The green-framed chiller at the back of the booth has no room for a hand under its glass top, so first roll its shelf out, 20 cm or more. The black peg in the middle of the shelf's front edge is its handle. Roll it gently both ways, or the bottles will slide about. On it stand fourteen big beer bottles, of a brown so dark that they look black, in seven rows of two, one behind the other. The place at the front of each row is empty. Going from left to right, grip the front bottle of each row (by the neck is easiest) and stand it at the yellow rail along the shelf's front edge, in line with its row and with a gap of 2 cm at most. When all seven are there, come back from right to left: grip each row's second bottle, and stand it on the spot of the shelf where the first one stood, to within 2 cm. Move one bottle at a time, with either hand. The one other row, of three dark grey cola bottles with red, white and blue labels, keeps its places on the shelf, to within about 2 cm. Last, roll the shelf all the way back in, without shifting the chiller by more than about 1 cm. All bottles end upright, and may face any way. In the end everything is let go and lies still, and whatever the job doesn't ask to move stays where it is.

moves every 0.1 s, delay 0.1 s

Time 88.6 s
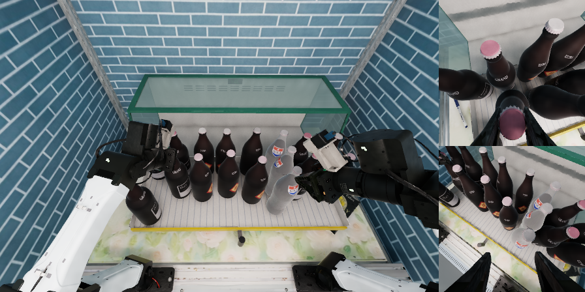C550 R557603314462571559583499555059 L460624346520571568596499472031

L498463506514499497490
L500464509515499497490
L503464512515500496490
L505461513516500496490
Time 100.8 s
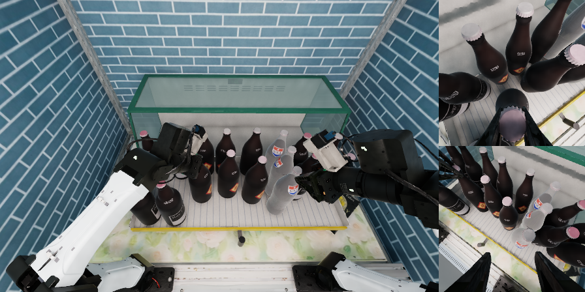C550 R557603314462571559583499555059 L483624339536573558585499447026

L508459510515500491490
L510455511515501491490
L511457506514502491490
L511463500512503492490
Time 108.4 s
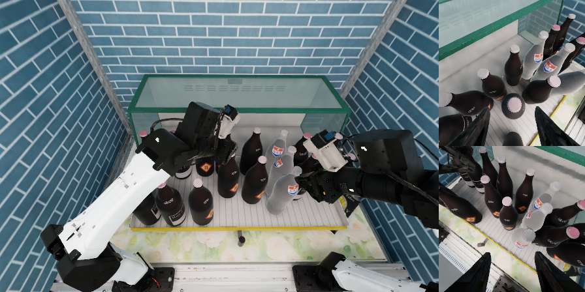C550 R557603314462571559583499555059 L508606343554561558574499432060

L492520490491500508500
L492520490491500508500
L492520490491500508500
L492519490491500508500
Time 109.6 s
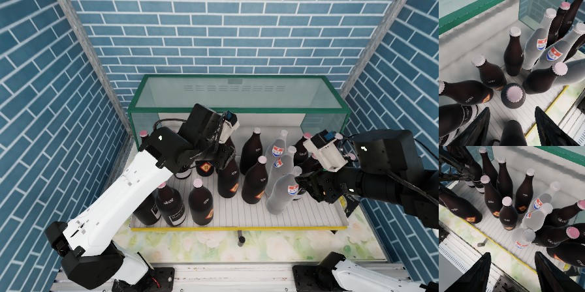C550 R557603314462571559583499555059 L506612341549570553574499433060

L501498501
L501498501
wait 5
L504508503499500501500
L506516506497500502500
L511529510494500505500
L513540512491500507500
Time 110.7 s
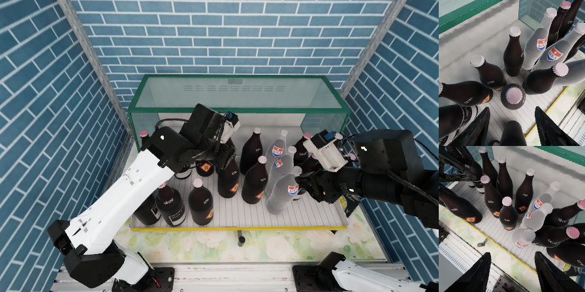C550 R557603314462571559583499555059 L508614342548571552574500433060

L510532509493500506500
L508526506494500505500
L506519504496500503500
L503513503497500502495
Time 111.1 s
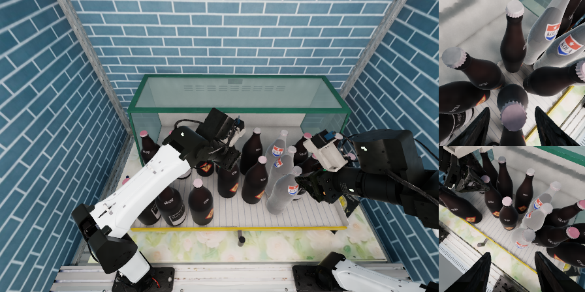C550 R557603314462571559583499555059 L511624345543578546573500432060

L502508502498500501495
L500502501499500500460
L500499500500500500460
L500499500500500500463
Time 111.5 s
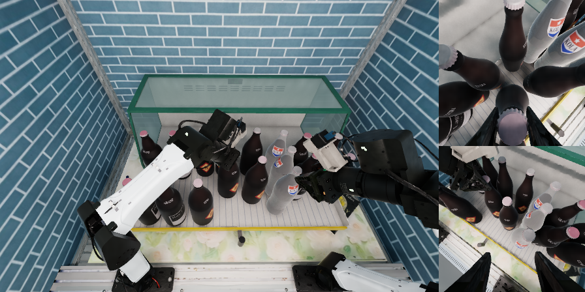C550 R557603314462571559583499555059 L512625346542579545573500432028

L500499500500500500474
L501479501505500495474
L502458502510500490474
L502459502510500490490
L502460502510500490490
L502460502510500490490
L502460502510500490490
L502460502510500490490
L502460502510500490490
L502461502510500491490
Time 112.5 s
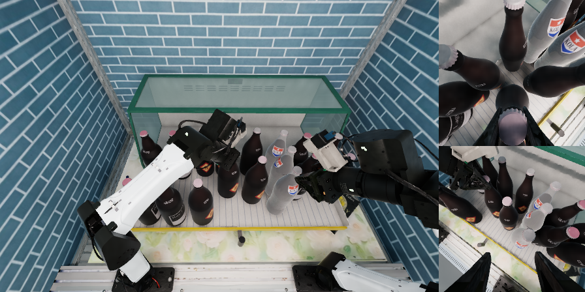C550 R557603314462571559583499555059 L512625345542579545573500432028

L502462502510500491490
L504462504510500490490
L505463505511500490490
L506460503511500490490
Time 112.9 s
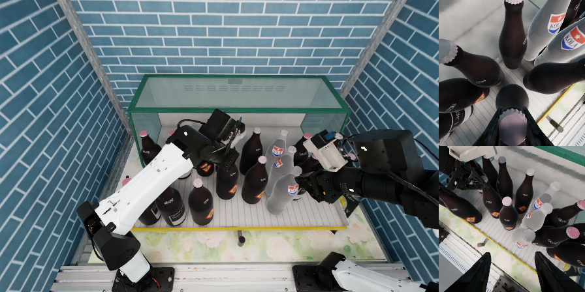C550 R557603314462571559583499555059 L510625344541580544573500432028

L507457501511501490490
L508460495510502491490
L510468488508504492490
L510479479506506494490
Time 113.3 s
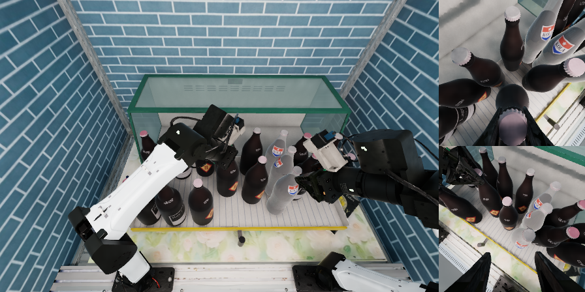C550 R557603314462571559583499555059 L510617341544576547573500431028

L509487473504507496490
L509494473503507496490
L509501477502507497490
L510505484502505497490
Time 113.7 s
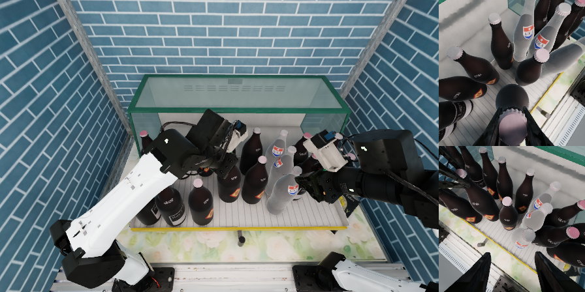C550 R557603314462571559583499555059 L509613329549575544567500425028

L512508491502504498490
L513507497503503497490
L514505501503502496490
L514503503504502496490
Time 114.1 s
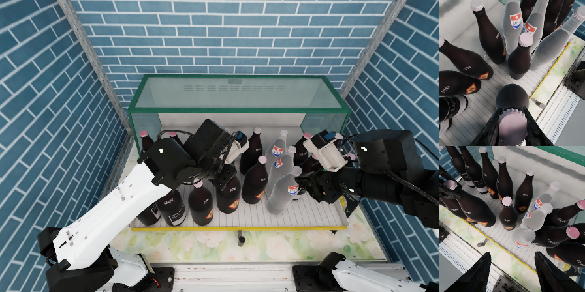C550 R557603314462571559583499555059 L509615324549577540563499423028

L514501504504502495490
L514502504504502495490
L515504504504502495490
L515505505504502495490
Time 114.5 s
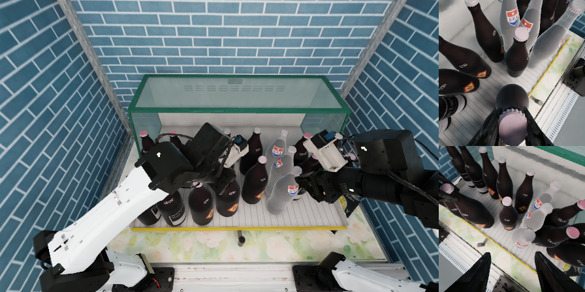C550 R557603314462571559583499555059 L508616321550578539562499421028

L517504508504501495490
L518501511505501495490
L518499513505500494490
L518499514505500494490
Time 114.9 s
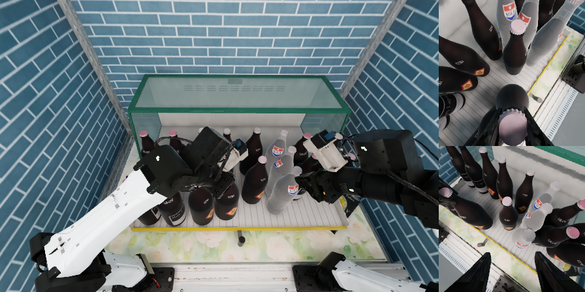C550 R557603314462571559583499555059 L508617319550578537561499421028

L518499514505500494490
L518499514505500494490
L517498513505500494490
L516495512505500494490
L514492511505500494490
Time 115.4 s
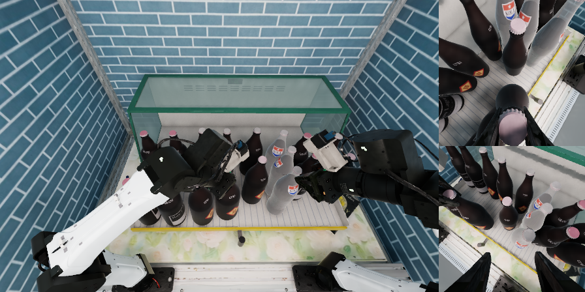C550 R557603314462571559583499555059 L509619320550578538561499421028

L512491510504500494490
L511492510504500495490
L510493509504500495490
L510493508504500496490
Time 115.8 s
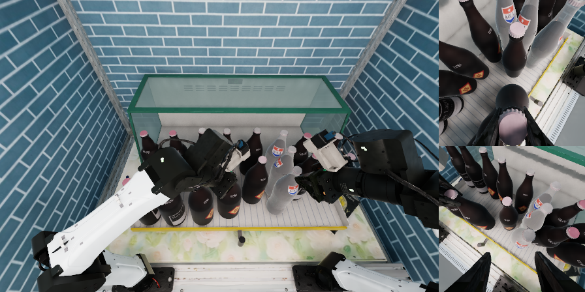C550 R557603314462571559583499555059 L510619320551577538561499420028

L510493508503500496490
L510492508504500495490
L510492508504500495490
L509491508504500495490
L509491508504500495490
L509497503503501496490
L509502497502502498490
L509507496501503499490
L507508495500503500490
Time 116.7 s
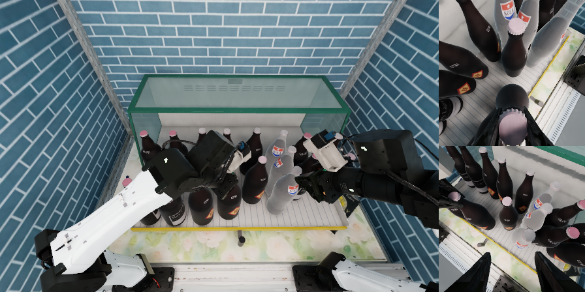C550 R557603314462571559583499555059 L511622320549579537560500420028

L507509499499502501490
L508508503499501501490
L509510504498501502490
L508511504498501502490
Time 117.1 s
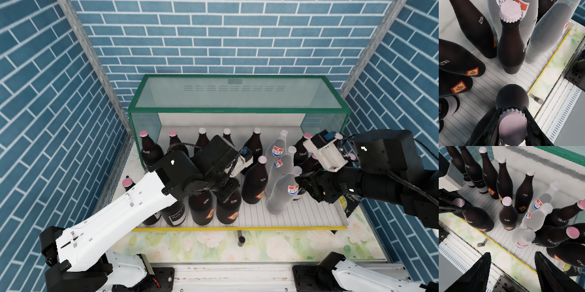C550 R557603314462571559583499555059 L512625319547581534559500419028

L502514499497500504490
L496520496496500505490
L488529490493500509490
L480537484490500513490
L480537484490500513490
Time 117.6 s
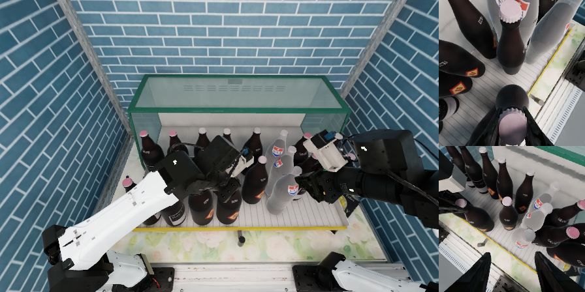C550 R557603314462571559583499555059 L512625319548580535559500419028

L481537485489500513490
L482536485489500514490
L482536486489500514490
L482536486489500514490
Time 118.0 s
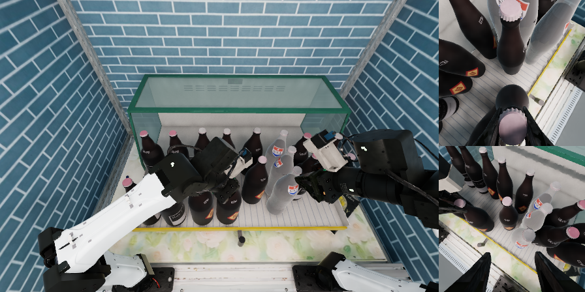C550 R557603314462571559583499555059 L511625319549580535559500419028

L482536486489500514490
L483536486489500514490
L483535487489500514490
L489521491493500509534
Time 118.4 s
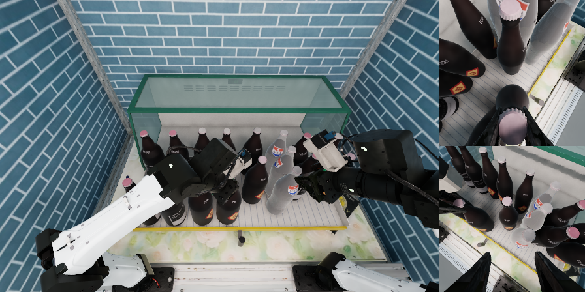C550 R557603314462571559583499555059 L511625319549579536559500419028

L495506496497500503534
L496503497498500502527
R506500506502503501500 L494495495498500502500
R512500511503506501500 L490488492499500502500
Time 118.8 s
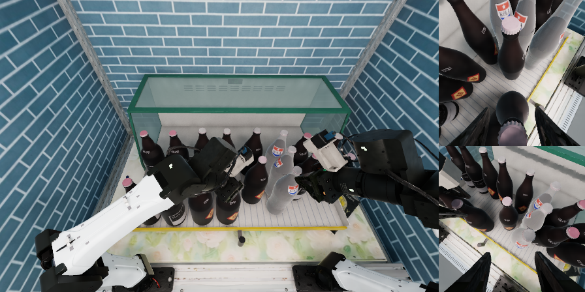C550 R557603314462571559584499555059 L514623321554575539559500419060

R519501519505510502500 L493478495500500500500
R522500523507512503500 L497473499501500498500
R519497520508510503500 L497479499500500499500
R518494521509509503500 L506493506498500502500
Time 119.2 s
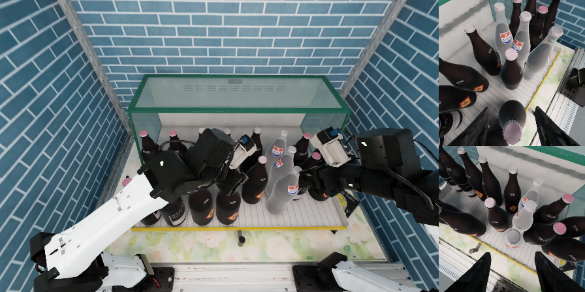C550 R565606320471569566591498542059 L516608322562564545559500419060

R518494523510510504500 L515508513496500506500
R519495524509510503500 L520515518494499507500
R520495524510511503500 L522519521494499508500
R519493525510511504500 L520517519494499507500
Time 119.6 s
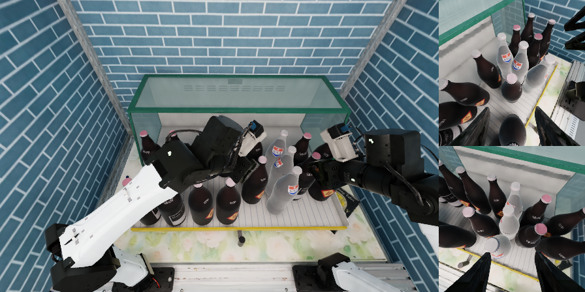C550 R572606326479564574596498529059 L525605329565560547559500419060

R519494523510510503500 L517514517495499506500
R512492517508507503500 L507517509494499507500
R511492516508506503500 L500524504493499509500
R512492515508507503500 L495529501491499511500
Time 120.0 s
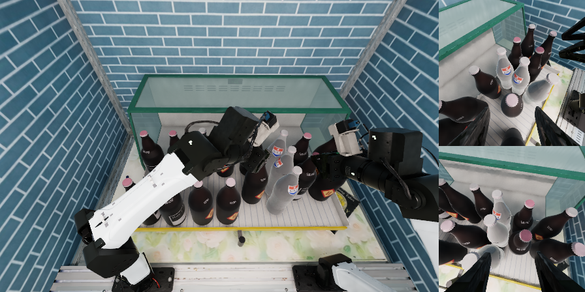C550 R578606332485560579598497520059 L532603334567556549559500419060

R514495515507508503500 L495531501491499511500
R511495514507507503500 L495532501491499512500
R510494512507506502500 L493533499491499512500
R507496509505505502500 L491530498491499511500
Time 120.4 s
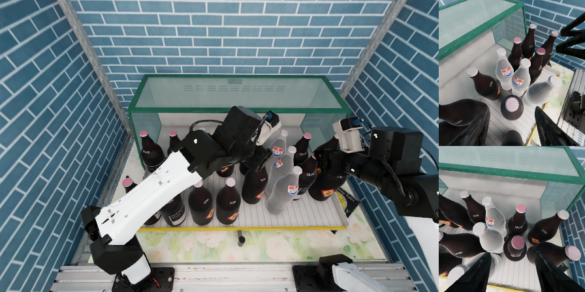C550 R581606335489556582599498514059 L534604336566557548559500419060

R506498507503504502500 L490528497491499511500
R505501507502504501500 L490527496491499511500
R505504507501504501500 L489527496492499511500
R505504506500503501500 L489528496491499511500
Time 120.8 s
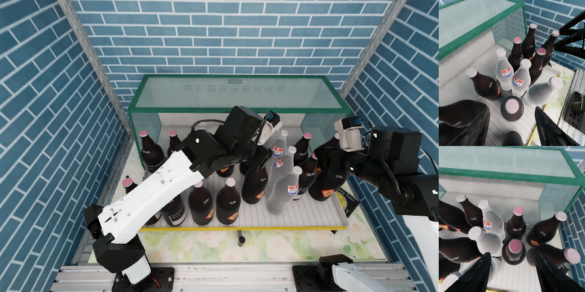C550 R582607337491556583599499512059 L535604336566557548559500419060

R504502505 L489529496491499511500
R504500505 L489528495491499511500
R502499504 L488524494492499510500
R502499504 L488518493494499508500
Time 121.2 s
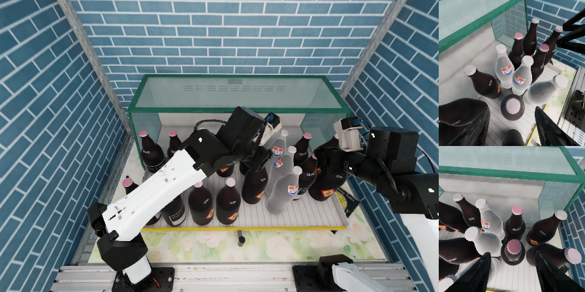C550 R583608337491556582599499511059 L534608337563562547559500420060

R502499503 L490512493495500506500
R502499503 L492508495497500504500
R502499503 L494505496498500503500
R501500502 L497502498
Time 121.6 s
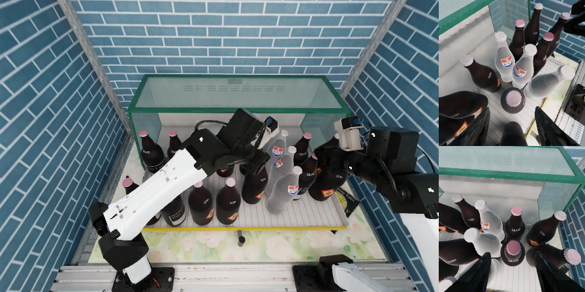C550 R583608338492556583599499510059 L532611335560566545560500420060

L498500498
hold
L500498499
L500498500
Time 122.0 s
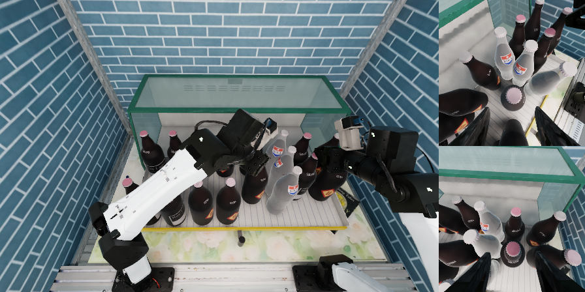C550 R583608338492555583600500510059 L532611335560567544560500420060

L501498499
L500498499
L501498499
L501498499
L500498500
L501498499
L501498499
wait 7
L503509502498500502500
L506517504497500503500
L511530508495500506500
L516543511493501508500
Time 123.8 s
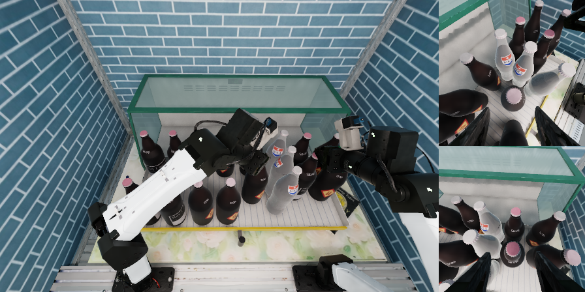C550 R583608338492555583600500510059 L532611335560567544560500420060

L519549512492501510500
L518546511493500509500
L512530507495500506495
L507514504498500503495
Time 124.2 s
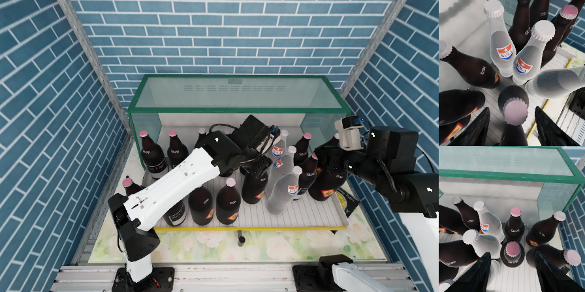C550 R583608338492555583600500510059 L536624339554575540560500420059

L505505502499500501460
L504504501499500501460
L504503501499501501463
L503504503500500501476
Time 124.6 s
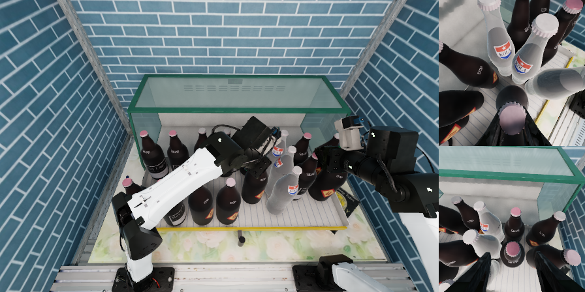C550 R583608338492555583600500510059 L537624338554575539559499420025

L504481503504500495476
L505459504508500489476
L505460504508500489490
L505461504508500490490
L506462503508500490490
L506461503508500490490
L505461504508500490490
L505461504508500490490
L506462504508500490490
